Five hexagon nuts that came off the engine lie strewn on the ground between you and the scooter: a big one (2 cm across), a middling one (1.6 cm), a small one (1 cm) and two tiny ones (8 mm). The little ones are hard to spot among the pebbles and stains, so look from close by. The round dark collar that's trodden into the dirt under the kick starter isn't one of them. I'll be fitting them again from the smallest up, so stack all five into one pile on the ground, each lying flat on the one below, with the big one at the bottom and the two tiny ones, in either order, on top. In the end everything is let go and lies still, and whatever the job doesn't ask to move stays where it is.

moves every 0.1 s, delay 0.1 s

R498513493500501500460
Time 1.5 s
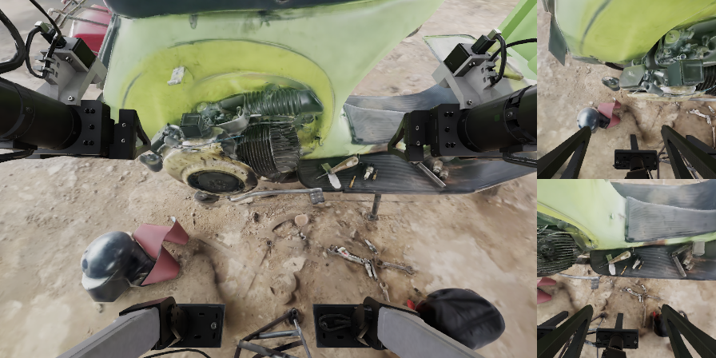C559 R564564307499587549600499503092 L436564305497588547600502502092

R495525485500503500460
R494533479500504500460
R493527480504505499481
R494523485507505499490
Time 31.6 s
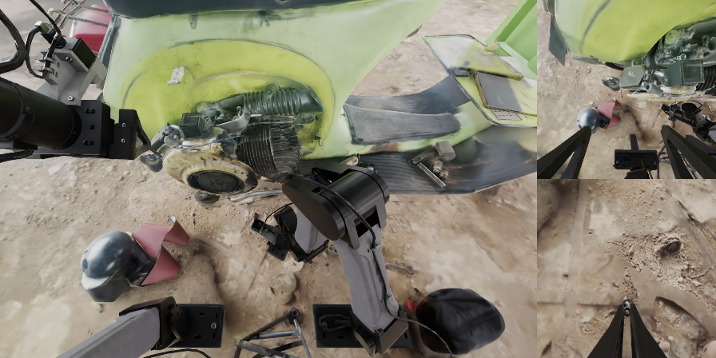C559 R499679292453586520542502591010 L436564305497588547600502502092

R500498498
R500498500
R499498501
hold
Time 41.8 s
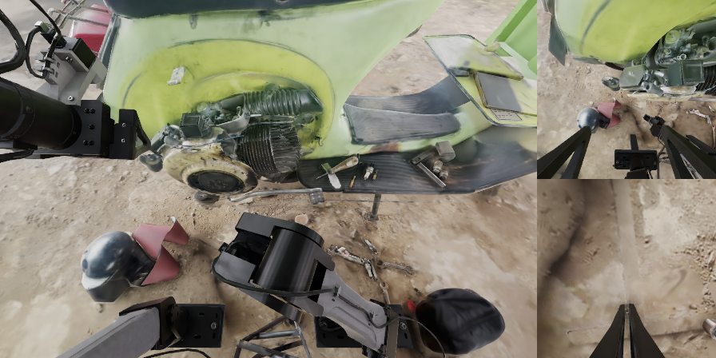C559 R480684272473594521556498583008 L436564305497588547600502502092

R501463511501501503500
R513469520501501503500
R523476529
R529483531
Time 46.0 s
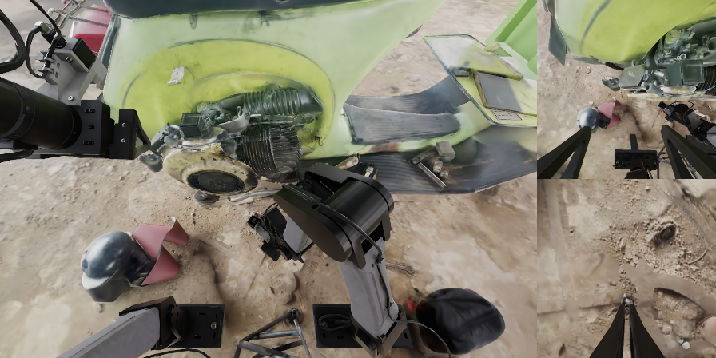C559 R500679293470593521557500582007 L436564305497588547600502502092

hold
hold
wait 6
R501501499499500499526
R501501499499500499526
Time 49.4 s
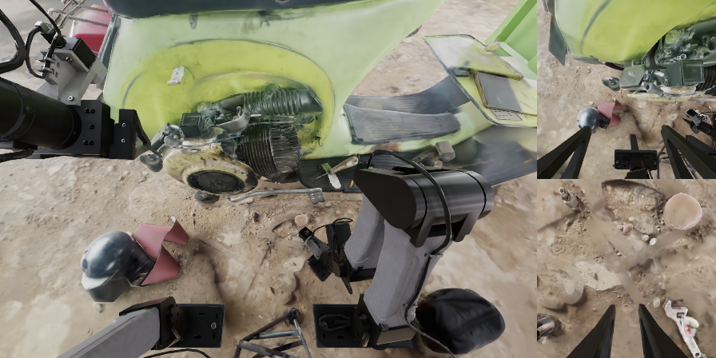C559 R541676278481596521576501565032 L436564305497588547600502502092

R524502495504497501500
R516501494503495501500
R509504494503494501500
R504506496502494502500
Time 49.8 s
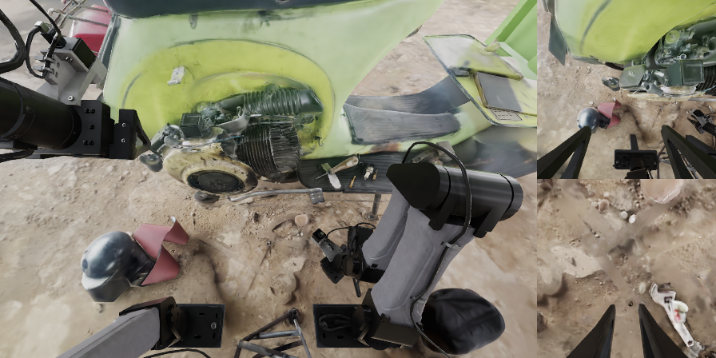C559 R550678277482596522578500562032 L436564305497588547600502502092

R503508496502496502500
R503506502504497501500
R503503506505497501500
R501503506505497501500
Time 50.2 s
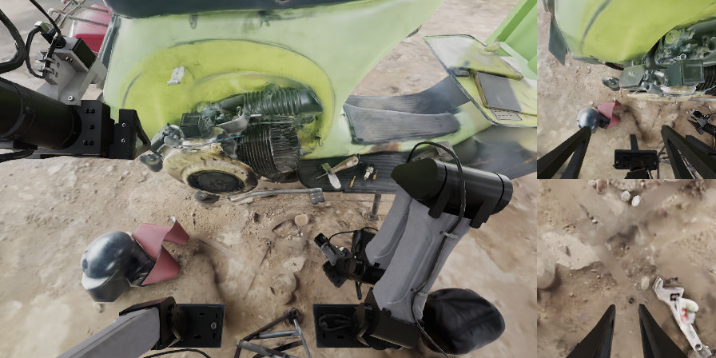C559 R552682274481596520577502564032 L436564305497588547600502502092

R500504507505498501500
R498506504503498501500
R498504504503498501500
R498500506504499501500
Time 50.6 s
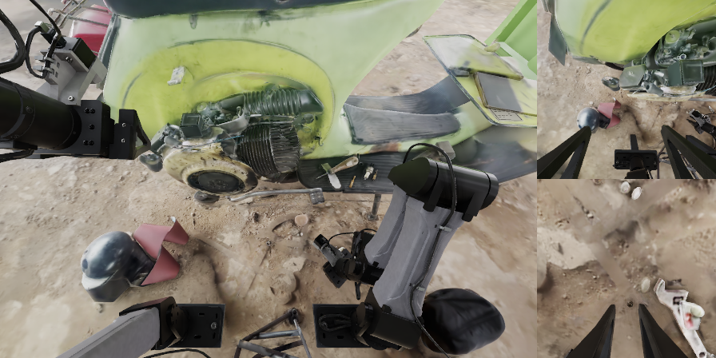C559 R552684274481596520577502564032 L436564305497588547600502502092

R498498505504499501500
R497498504503499501500
R497498502502499502500
R497498502
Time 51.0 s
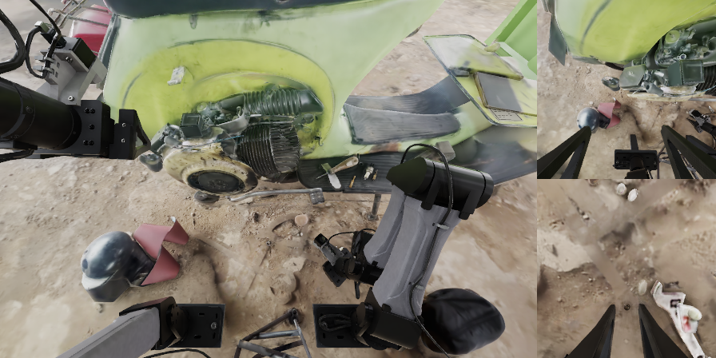C559 R552684275481596522577500564032 L436564305497588547600502502092

R497498501
R498498501
R499498500
hold
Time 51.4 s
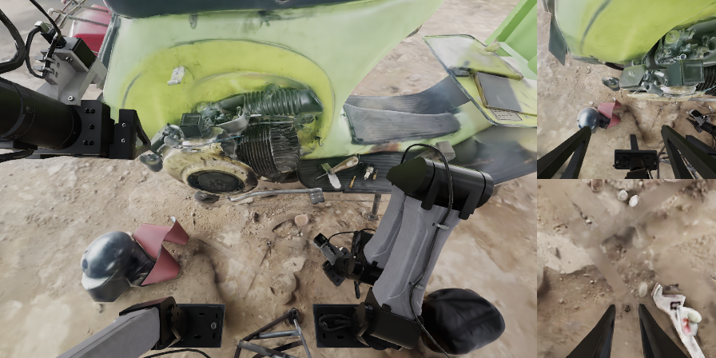C559 R552684276479595523576501565032 L436564305497588547600502502092

hold
hold
hold
R501501500500501500492
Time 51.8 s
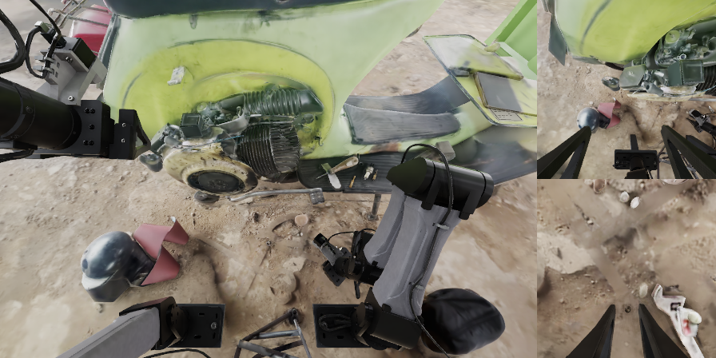C559 R552684276479595523576501565032 L436564305497588547600502502092

R502503500500501500492
R502505500499501500495
R501507500
R500506500
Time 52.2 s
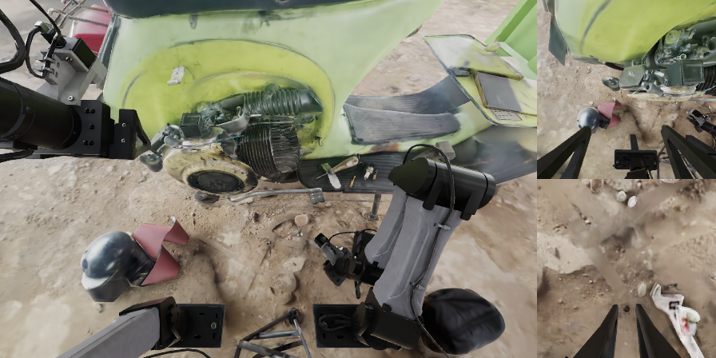C559 R552684276479595523577501564025 L436564305497588547600502502092

R500505501
R501504502
R501504502
R501504502
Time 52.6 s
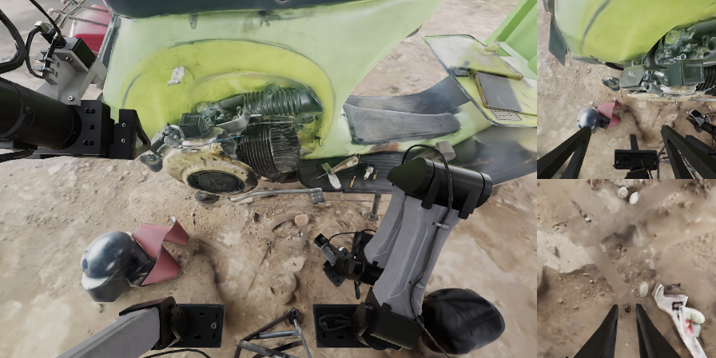C559 R552685275479595523577502564025 L436564305497588547600502502092

R501504502
R501503502
hold
hold
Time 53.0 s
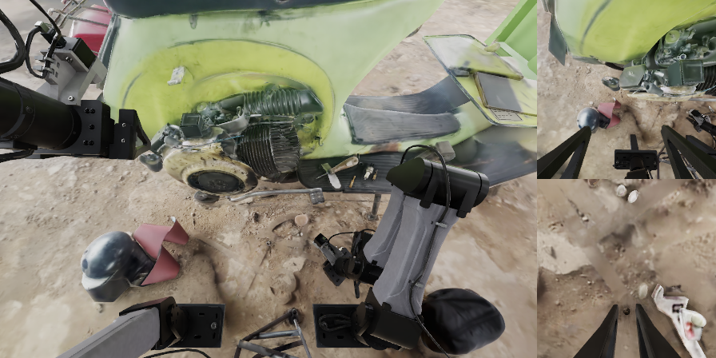C559 R552686276479595523577502564025 L436564305497588547600502502092

hold
hold
R500500500500500500481
R500500500500500500481
R500500500500500500492
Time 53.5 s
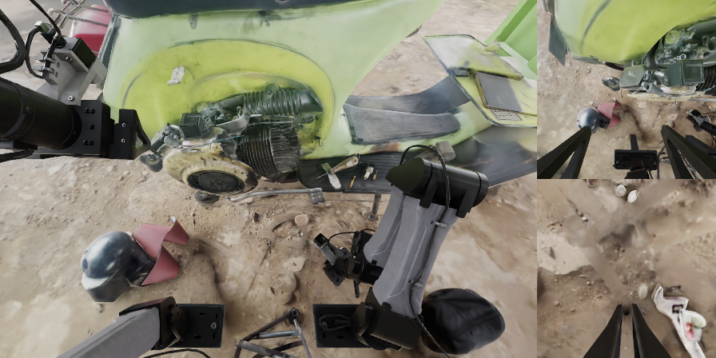C559 R552686276479595523577502564011 L436564305497588547600502502092

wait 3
R500495500
R500489500
R500484500
R500479500
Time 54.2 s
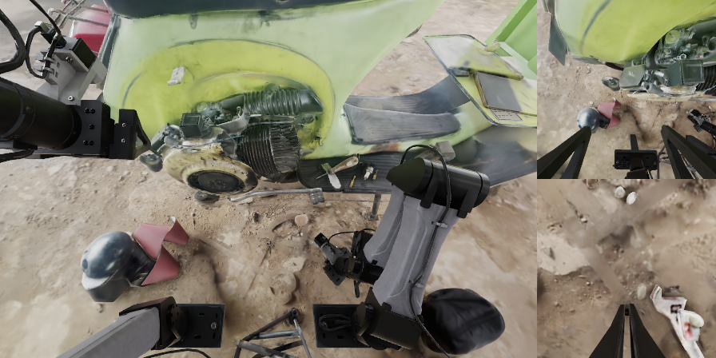C559 R552685277479595524577500564008 L436564305497588547600502502092

R496474493
R492471487495500501500
R478474486494499502500
R464480487493499502500
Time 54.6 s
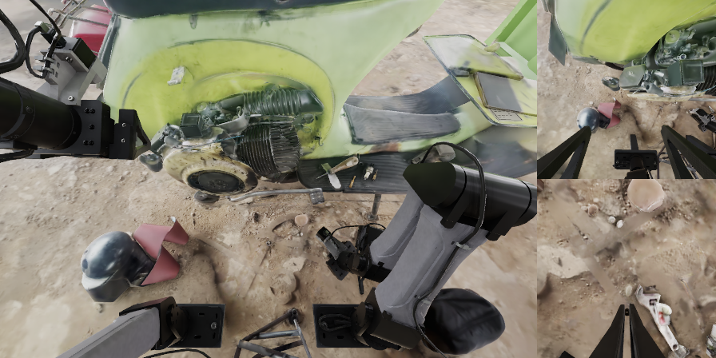C559 R552675282480593530576495565008 L436564305497588547600502502092

R463490483491500502500
R465495485491504501500
R468497493494507499500
R467497500496506498500
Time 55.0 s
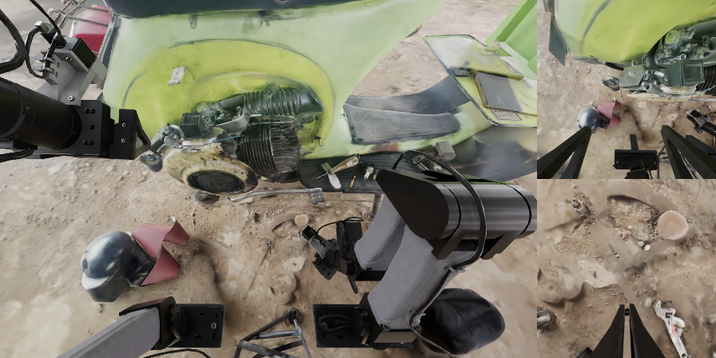C559 R539673279475594523570501571008 L436564305497588547600502502092

R467497506498507498500
R467496517500508498500
R467495520501508499500
R467494520501507499500
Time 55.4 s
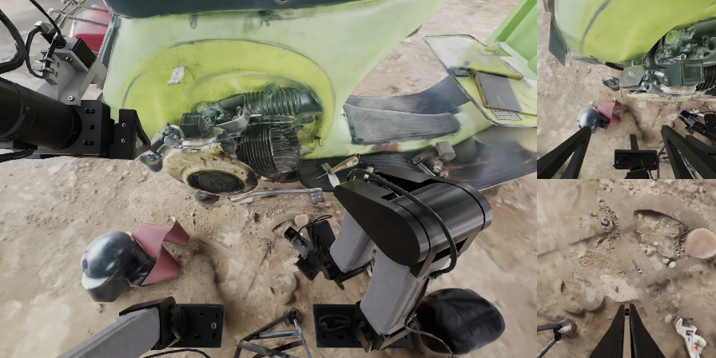C559 R524673280475595519568503573008 L436564305497588547600502502092

R467494519500507498500
R468495518500505497500
R468495519500505497500
R474498516500504497500
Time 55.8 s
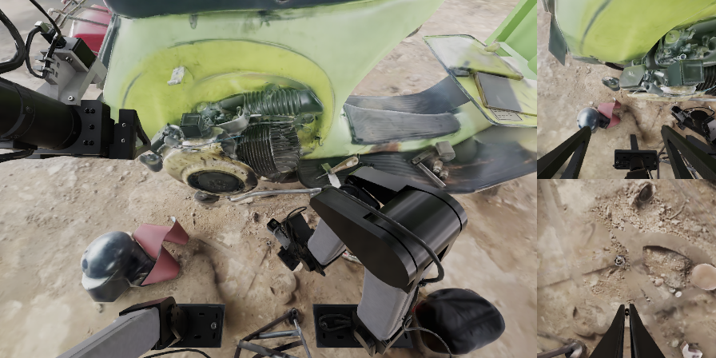C559 R511672286473594521568503573008 L436564305497588547600502502092

R480500513499504496500
R488503507498504495500
R492506506498503495500
R494507505499503496500
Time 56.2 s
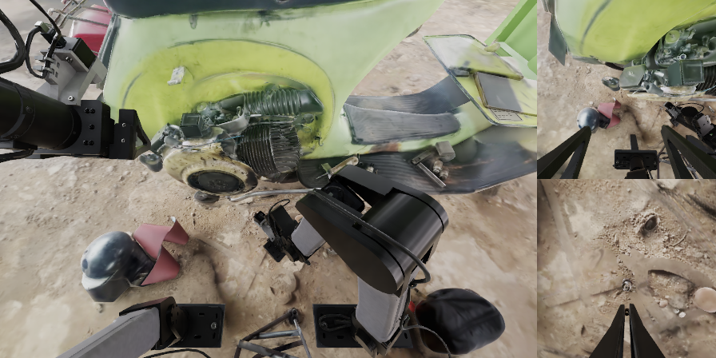C559 R503671290473594520569504573008 L436564305497588547600502502092

R495508506499502496500
R495506506500502496500
R496504506501502497500
R497505505501502497500
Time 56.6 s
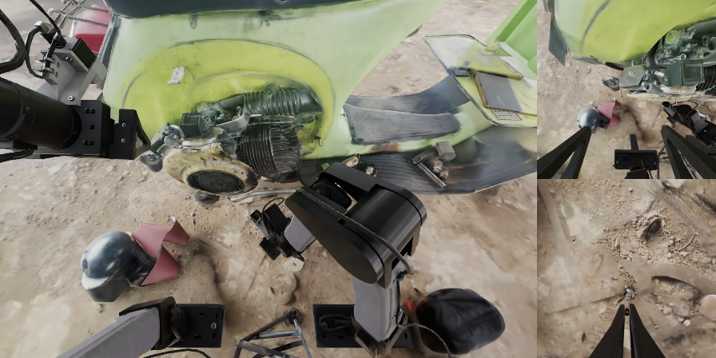C559 R501674292474595519569505572008 L436564305497588547600502502092

R500507504501502497500
R499508505501502497500
R498506506502502498500
R498502507503502498500
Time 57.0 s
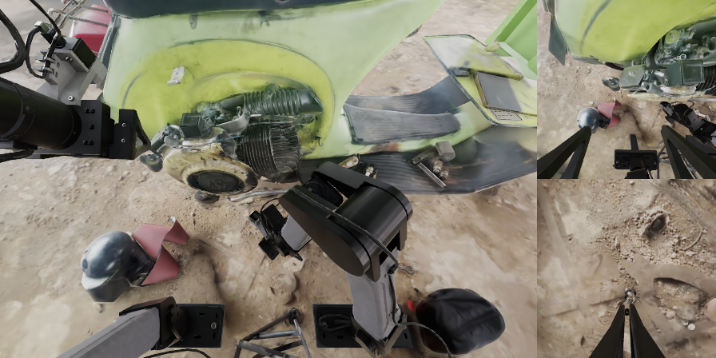C559 R501676291475595517569505572008 L436564305497588547600502502092

R498500508504502499500
R497498508504502499500
R497498508504502499500
R498498508504501499500
R498498508504501499500
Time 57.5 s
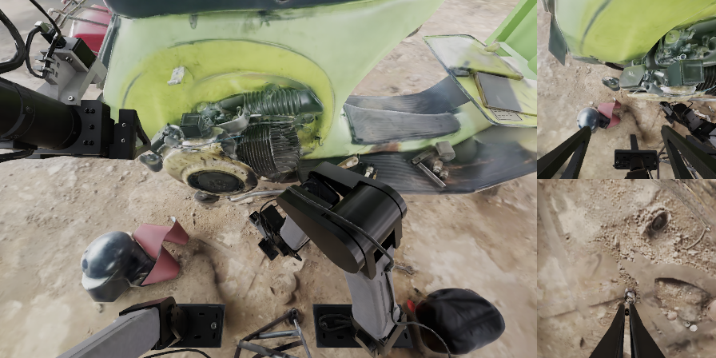C559 R501677291476596517569504572008 L436564305497588547600502502092

R498498507503501500500
R498499505
R499499503
hold
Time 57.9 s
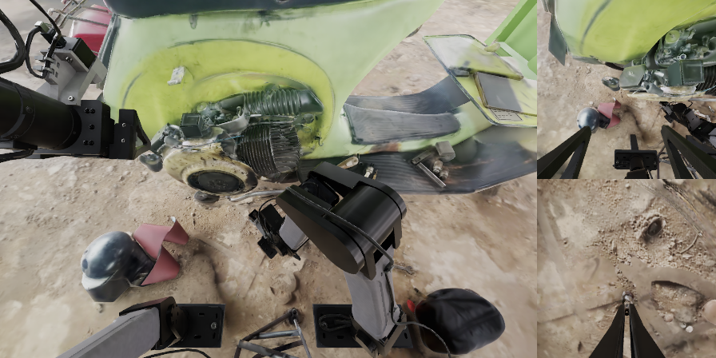C559 R500676293476595520570502571008 L436564305497588547600502502092

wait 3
R499503499
R499506499499500499500
R499507499
R500504500
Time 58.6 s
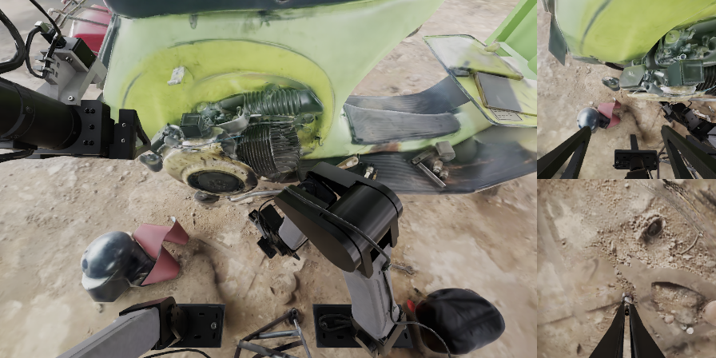C559 R500678293477595520570502571008 L436564305497588547600502502092

hold
hold
hold
R501500500500500499526
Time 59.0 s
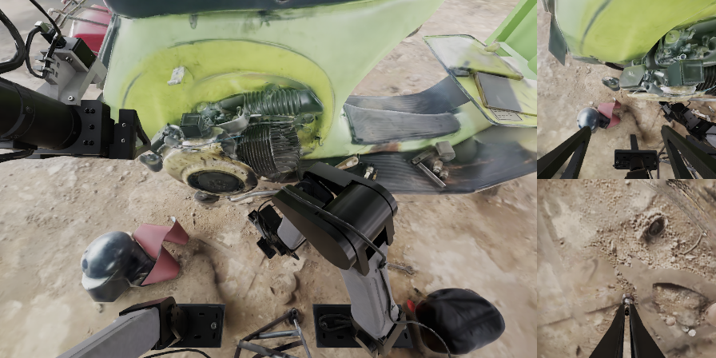C559 R500678293477595520570502571008 L436564305497588547600502502092

R501500500500500499526
R501500499499500500516
R501501499
R501501498
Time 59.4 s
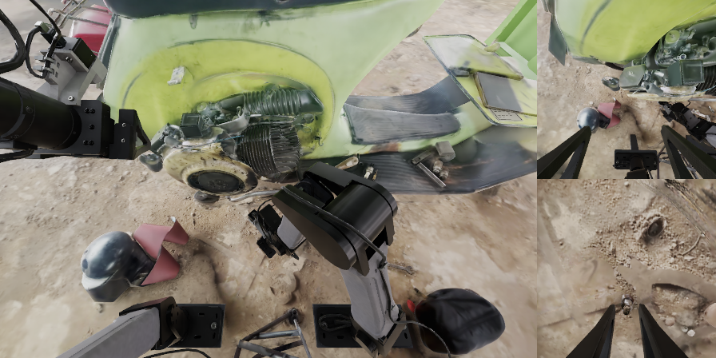C559 R500678293477595520570502571033 L436564305497588547600502502092

hold
R501495499
R501489499
R501482496
R499475496
R498469489
R500471476
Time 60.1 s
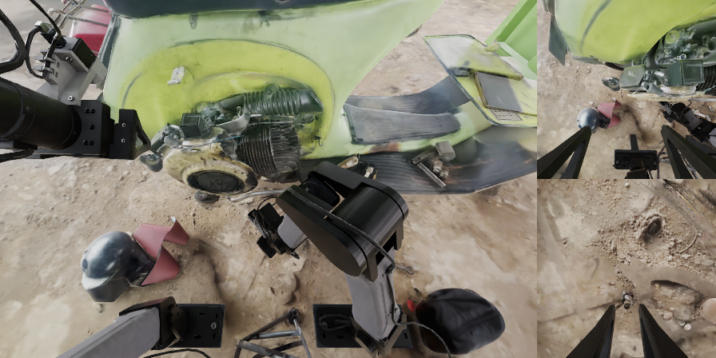C559 R499675293478595520570502571033 L436564305497588547600502502092

R504480471
R506488475
R507492484
R506492487
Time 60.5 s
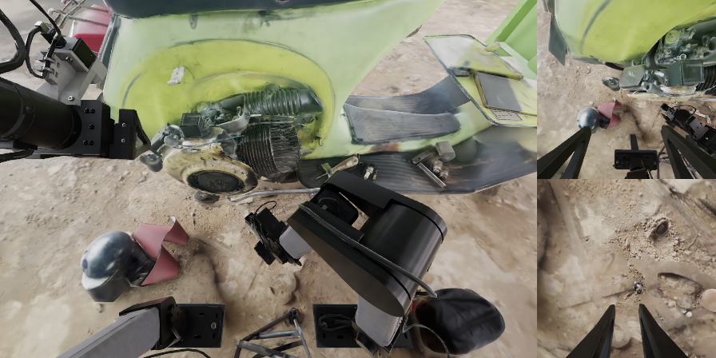C559 R499669287476595519569503572033 L436564305497588547600502502092

R504491487
R503491489
R504492491
R505494494
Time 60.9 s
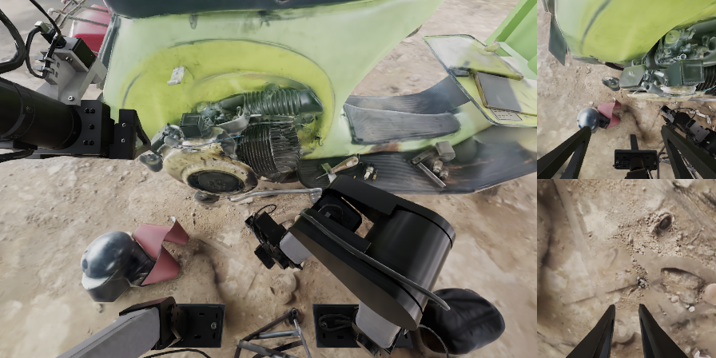C559 R499669285477595519570503572033 L436564305497588547600502502092

R505494495
R504494495
R504494495
R503495497
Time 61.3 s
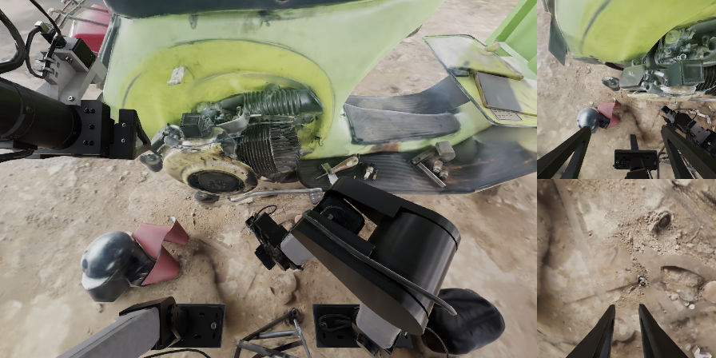C559 R499668284477595519570503571033 L436564305497588547600502502092

R502498498
R502500499
R502500499
R500500500
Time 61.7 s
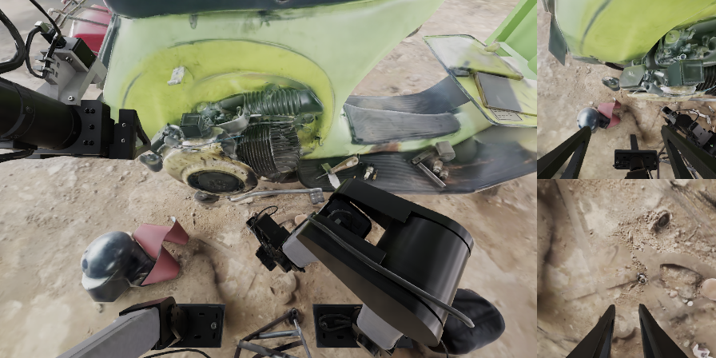C559 R500667283478596519570502571033 L436564305497588547600502502092

hold
hold
hold
hold
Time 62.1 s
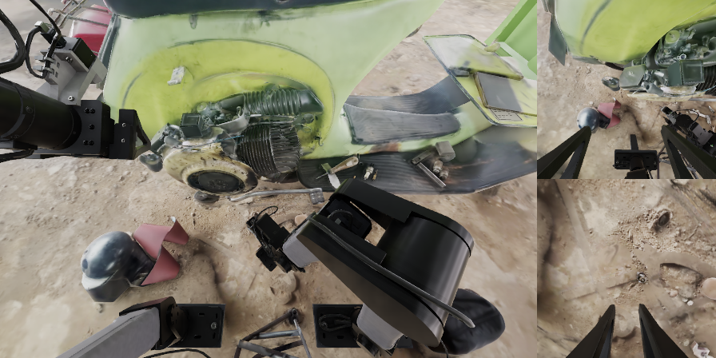C559 R500667283478596519570502571033 L436564305497588547600502502092

hold
hold
hold
hold
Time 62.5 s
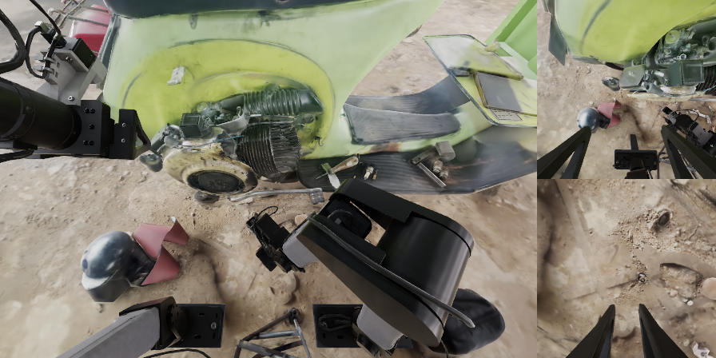C559 R500667283478596519570502571033 L436564305497588547600502502092

hold
hold
hold
hold
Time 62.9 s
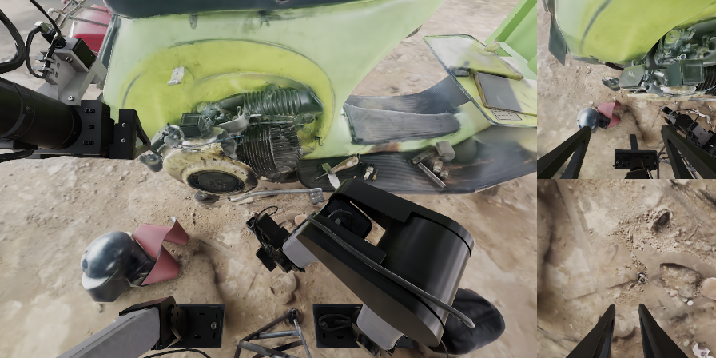C559 R500667283478596519570502571033 L436564305497588547600502502092

done
